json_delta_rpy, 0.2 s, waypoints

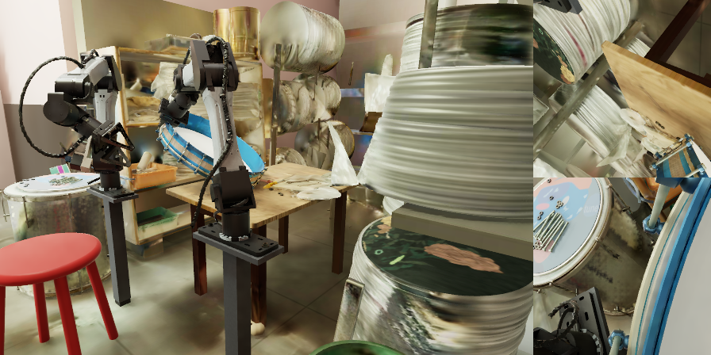R 161 221 241, -5 82 -57, 84 -28 -47, 17. L -61 43 181, 50 -62 -60, 25 77 -59, 92. Camera -487 -828 325, 73 64 -22, 66 -75 0

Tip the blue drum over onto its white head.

{"right": {"position": {"x": -34.6, "y": 27.3, "z": 2.2}, "rotation": {"roll": -0.2, "pitch": 8.7, "yaw": 5.8}, "grip": 0.00}, "left": {"position": {"x": -39.7, "y": 24.4, "z": 4.3}, "rotation": {"roll": 6.7, "pitch": 9.8, "yaw": -4.4}, "grip": 1.00}}
